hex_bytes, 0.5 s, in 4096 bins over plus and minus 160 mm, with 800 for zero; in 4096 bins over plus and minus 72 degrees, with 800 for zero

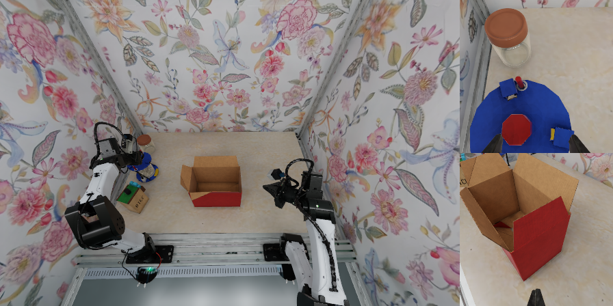R 148 629 321, -72 46 52, 60 2 80, 0. L -480 686 532, -3 68 73, 100 3 1, 54. Camera 881, 0 78 63, 100 0 0

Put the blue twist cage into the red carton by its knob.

7FC800805801802802FFF79673480080E7E57D26D7
